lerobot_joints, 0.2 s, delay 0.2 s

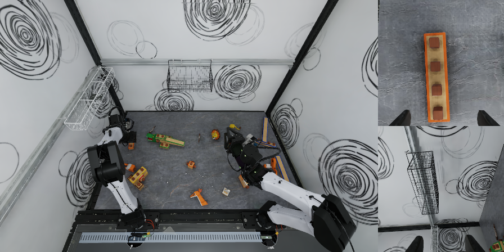R joints 34 64 31 33 20 95, 342 -135 270, 96 26 0, -2 7 -100, 42. L joints 18 110 80 -35 5 13, 434 430 73, 43 5 -90, 6 -100 -2, 65. Camera -126 65 886, 64 -1 -77, 0 -100 1
{"right_j1.pos": 34.4, "right_j2.pos": 64.3, "right_j3.pos": 31.5, "right_j4.pos": 32.7, "right_j5.pos": 19.7, "right_j6.pos": 94.6, "right_grip.pos": 46, "left_j1.pos": 18.1, "left_j2.pos": 110.2, "left_j3.pos": 79.9, "left_j4.pos": -35.1, "left_j5.pos": 4.6, "left_j6.pos": 13.5, "left_grip.pos": 71}

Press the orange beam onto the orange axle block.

{"right_j1.pos": 34.4, "right_j2.pos": 64.3, "right_j3.pos": 31.5, "right_j4.pos": 32.7, "right_j5.pos": 19.7, "right_j6.pos": 94.6, "right_grip.pos": 47, "left_j1.pos": 18.9, "left_j2.pos": 114.0, "left_j3.pos": 82.0, "left_j4.pos": -29.2, "left_j5.pos": 5.7, "left_j6.pos": 10.8, "left_grip.pos": 71}
